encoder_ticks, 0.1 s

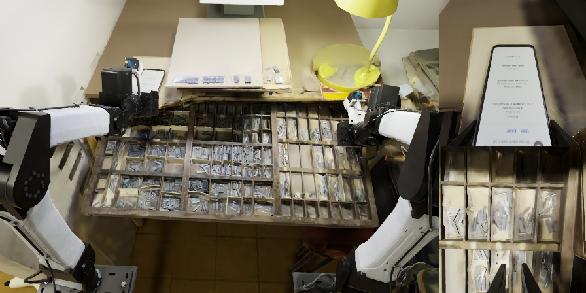R joints -14 103 61 -18 -9 -14, 414 -367 68, 50 3 -86, 3 -100 -2, 18. L joints -9 100 56 10 -4 -2, 483 228 144, 83 -5 -55, -7 -100 -1, 77. Camera -104 -12 736, 58 1 -82, 3 -100 1
1886,3225,2740,1841,1950,1894,18,1951,3187,2688,2161,1998,2022,77

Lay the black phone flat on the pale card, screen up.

1884,3229,2727,1820,1972,1899,17,1962,3211,2690,2231,2008,2038,66
